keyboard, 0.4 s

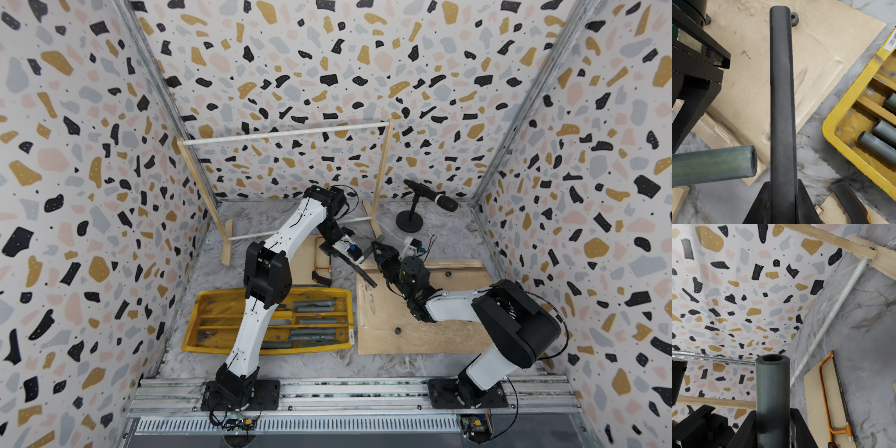R 136 722 508, -44 13 89, 29 96 0, 19. L 52 734 465, 48 82 -30, -75 21 -63, 14. Camera 894, 1 77 64, 100 -1 0

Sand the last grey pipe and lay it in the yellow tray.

R> r1 w1 x19 L> a1 x14
